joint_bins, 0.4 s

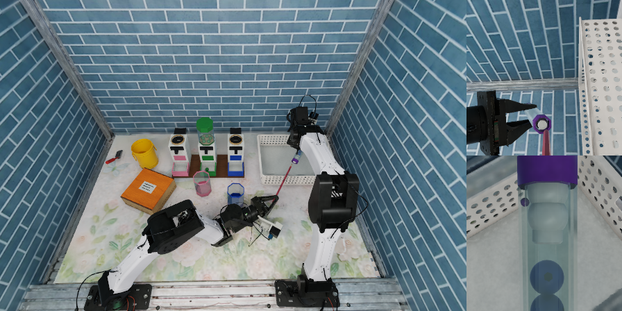R joints 1 113 102 -43 23 27, 510 -363 175, 53 -38 -76, -56 -83 3, 25. L joints -61 139 70 75 0 95, 294 -224 111, 49 -86 12, 13 -6 -99, 7. Camera -120 -62 867, 64 -1 -77, -1 -100 0

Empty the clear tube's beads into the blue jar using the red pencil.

128 128 127 128 128 128 26 128 129 128 128 129 128 0
